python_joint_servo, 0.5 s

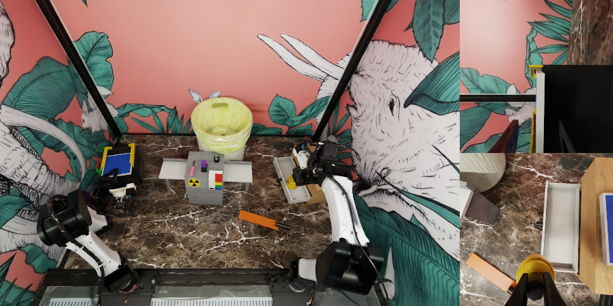R joints -10 77 72 -56 -14 -20, 329 -320 218, 51 16 -84, 24 -97 -3, 17. L joints 35 106 24 81 43 91, 382 423 140, 99 -16 -1, -1 0 -100, 43. Camera -122 -35 904, 63 -3 -77, -1 -100 3
right.servo_j([-0.171, 1.343, 1.265, -0.984, -0.251, -0.354])
right.gripper.move(0.017)
left.servo_j([0.604, 1.846, 0.420, 1.416, 0.748, 1.585])
left.gripper.move(0.043)

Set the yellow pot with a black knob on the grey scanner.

right.servo_j([0.056, 1.131, 1.104, -0.910, -0.092, -0.146])
right.gripper.move(0.000)
left.servo_j([0.604, 1.846, 0.420, 1.416, 0.748, 1.588])
left.gripper.move(0.042)
